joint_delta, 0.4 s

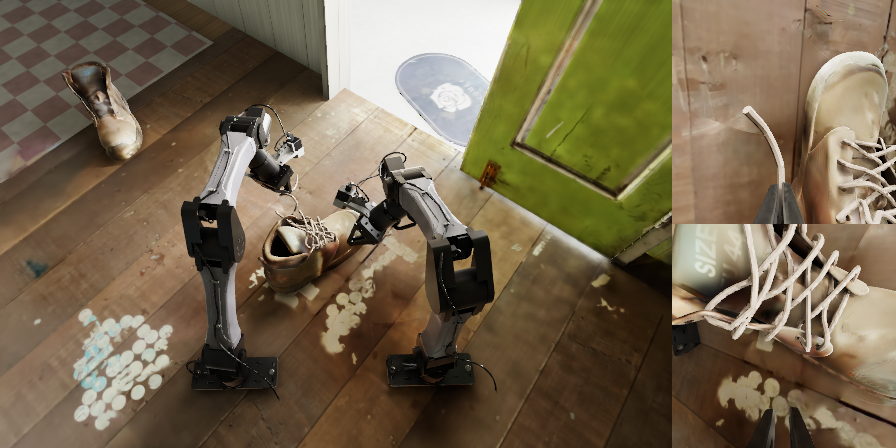R joints 11 98 76 -66 -40 -47, 284 -56 154, -11 64 -76, 83 -36 -43, 12. L joints -8 127 125 -83 21 27, 431 111 159, 1 -36 -93, -59 -76 29, 4. Camera -173 -31 1008, 51 1 -86, -1 -100 -3

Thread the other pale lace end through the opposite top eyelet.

R500500500500500500499 L482453489526458705496
